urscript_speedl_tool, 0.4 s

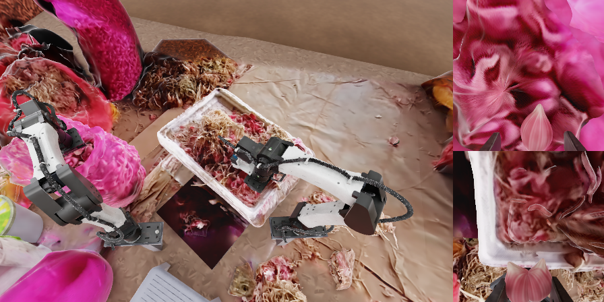R 100 760 306, -7 100 4, 61 1 79, 35. L -559 708 421, -23 94 25, 81 4 59, 53. Camera 1244, -1 86 50, 100 1 0

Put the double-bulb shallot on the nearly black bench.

speedl(in_tool([0.000, -0.138, 0.056, 0.04, -0.07, -0.33]), a=5) # right
rq_move(172) # right
speedl(in_tool([0.000, 0.000, 0.000, 0.00, 0.00, 0.00]), a=5) # left
rq_move(108) # left
